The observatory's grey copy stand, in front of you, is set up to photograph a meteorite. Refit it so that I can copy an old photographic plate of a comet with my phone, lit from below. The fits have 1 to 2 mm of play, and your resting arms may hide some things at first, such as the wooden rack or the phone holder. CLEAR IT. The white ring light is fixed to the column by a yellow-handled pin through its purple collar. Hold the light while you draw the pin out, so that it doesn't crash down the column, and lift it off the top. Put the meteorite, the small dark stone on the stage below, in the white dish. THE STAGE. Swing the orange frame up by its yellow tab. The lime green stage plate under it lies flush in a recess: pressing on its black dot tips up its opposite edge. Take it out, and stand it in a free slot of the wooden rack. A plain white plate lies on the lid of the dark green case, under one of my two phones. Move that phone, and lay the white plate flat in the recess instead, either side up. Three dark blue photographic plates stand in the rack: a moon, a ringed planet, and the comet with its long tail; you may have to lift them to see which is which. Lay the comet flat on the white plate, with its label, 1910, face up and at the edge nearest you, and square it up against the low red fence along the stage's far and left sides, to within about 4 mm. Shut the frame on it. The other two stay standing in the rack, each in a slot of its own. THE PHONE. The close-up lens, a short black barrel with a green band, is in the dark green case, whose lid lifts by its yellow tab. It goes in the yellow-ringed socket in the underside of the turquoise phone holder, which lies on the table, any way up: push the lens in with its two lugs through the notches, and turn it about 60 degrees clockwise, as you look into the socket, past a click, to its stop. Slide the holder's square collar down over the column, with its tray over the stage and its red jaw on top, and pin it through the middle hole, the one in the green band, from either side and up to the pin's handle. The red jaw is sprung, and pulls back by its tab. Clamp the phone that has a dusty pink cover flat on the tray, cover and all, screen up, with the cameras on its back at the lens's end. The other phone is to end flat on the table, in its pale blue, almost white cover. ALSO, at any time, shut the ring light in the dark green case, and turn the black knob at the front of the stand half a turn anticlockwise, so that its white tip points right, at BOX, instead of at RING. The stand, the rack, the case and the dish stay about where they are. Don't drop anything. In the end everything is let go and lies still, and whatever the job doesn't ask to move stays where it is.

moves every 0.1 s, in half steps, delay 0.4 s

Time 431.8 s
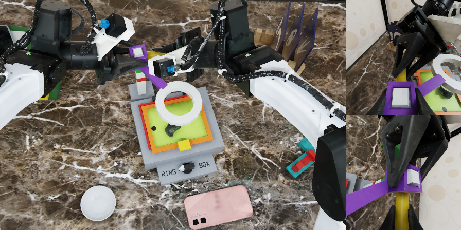C566 R492670356417546530485429569017 L487667354591534524525503403034

R518498505 L500498500502500495500
R526500508 L500498500502502495500
R537500507 L500498500503502492500
R549500510 L500496500503502492500
R560500513 L500496500503502492500
R565500515
R560500513 L500496500
R557498512
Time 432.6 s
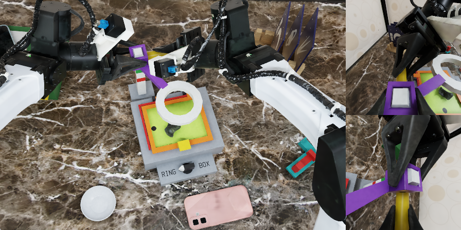C566 R493670357416546529484429568017 L487667354592532525525503403034

R544496508 L500496500
R524494499 L500490500
R509492491 L500482500505502496500
R503490488503494501500 L500482500505502497500
R501490488503494501500 L500482500505502497500
